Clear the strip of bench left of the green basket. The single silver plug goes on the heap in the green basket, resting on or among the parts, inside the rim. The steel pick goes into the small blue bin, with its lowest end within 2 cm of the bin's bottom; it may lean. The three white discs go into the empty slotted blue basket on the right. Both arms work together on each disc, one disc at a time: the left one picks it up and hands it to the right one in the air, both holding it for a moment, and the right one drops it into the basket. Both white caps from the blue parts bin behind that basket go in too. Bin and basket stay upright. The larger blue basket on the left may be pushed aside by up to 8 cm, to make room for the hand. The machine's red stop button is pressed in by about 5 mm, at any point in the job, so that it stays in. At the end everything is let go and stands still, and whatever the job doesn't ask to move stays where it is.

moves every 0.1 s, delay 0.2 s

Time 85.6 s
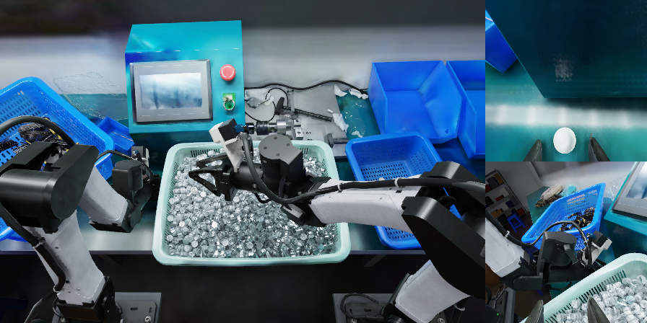C557 R467636338404515524528545585034 L427689368499563577600498503037

L500504503
L500504502
L500504502499500500495
L500504502499500500495
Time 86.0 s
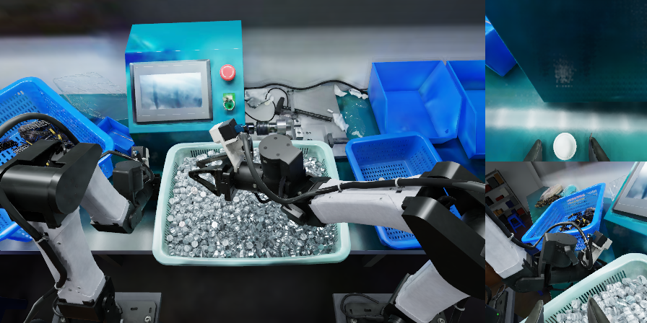C557 R467636338404515524528545585034 L427689368499562579600498503037

L501504501499500500492
L502504501498501500492
L502503501499501499492
L503503501499501499492
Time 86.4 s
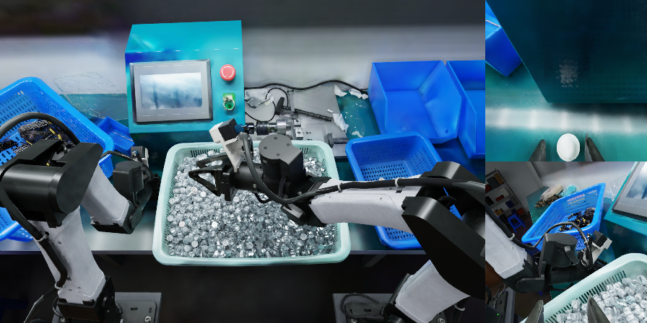C557 R467636338404515524528545585034 L426689369497561579600499505027

L503503500499501499492
L503503500498502499492
L504503499498502499492
L504503499499502499492
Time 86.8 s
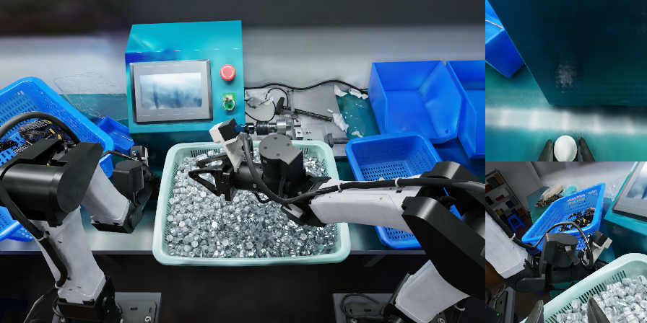C557 R467636338404515524528545585034 L425689369496561579600500505018

L503502499499502499495
L503503498499502499506
L503494498
L502485498
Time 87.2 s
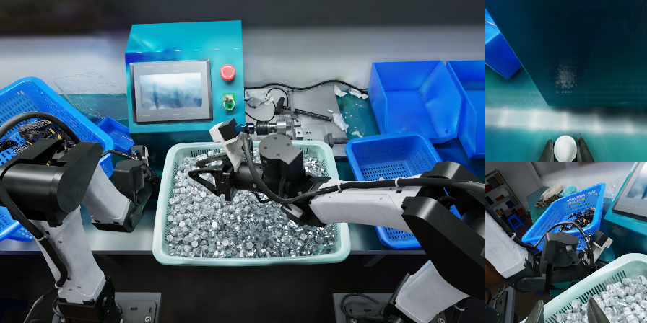C557 R467636338404515524528545585034 L426689369497561579600499505018

L502474498
L501466500504500499500
L499468504507499500500
L497471508509498501500
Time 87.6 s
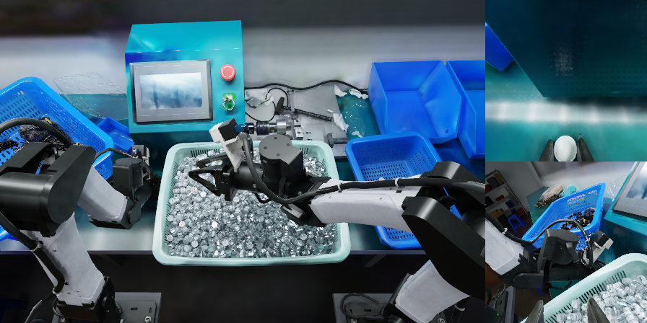C557 R467636338404515524528545585034 L427689366500568574600498502018

L496479506508497501500
L495481505507497501500
L495481506507497502500
L495481506507497502500
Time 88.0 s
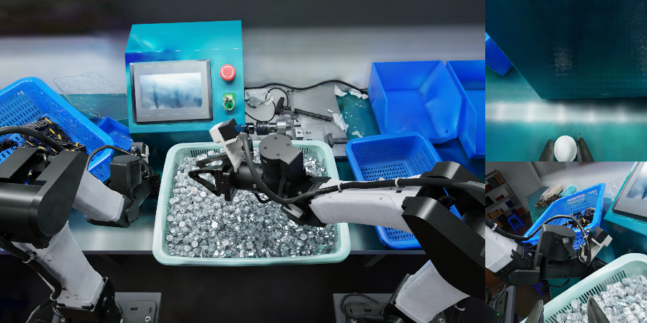C557 R467636338404515524528545585034 L428686367501566575600497501018

L495484505506497502500
L496490503504498501500
L496496501502498501500
L497499500
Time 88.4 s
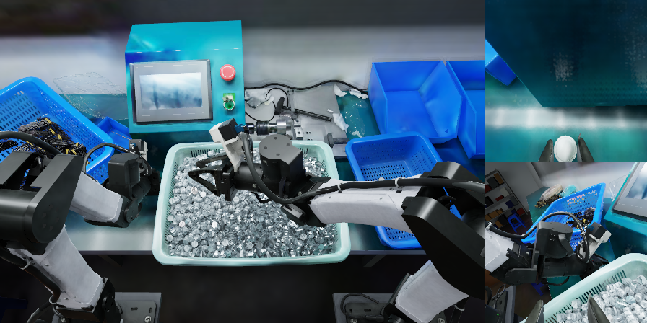C557 R467636338404515524528545585034 L428682368501562578600497501018

L497499500
hold
hold
hold
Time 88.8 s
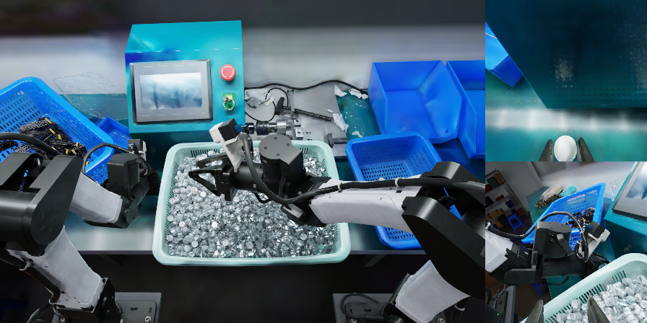C557 R467636338404515524528545585034 L427682368499562579600498503018

hold
L501492499499500498500
L501485498498500497500
L504465494494501486500
L508450493490502475500
L520427495491501462500
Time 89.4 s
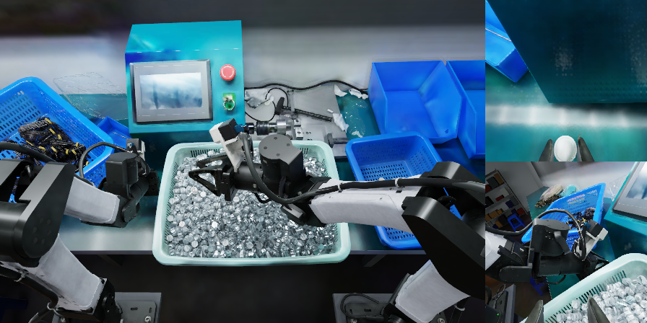C557 R467636338404515524528545585034 L426681363500569572600497504018

L534414497491502454500
L548415489488502450500
L556417484486502447500
L560422480485502447500
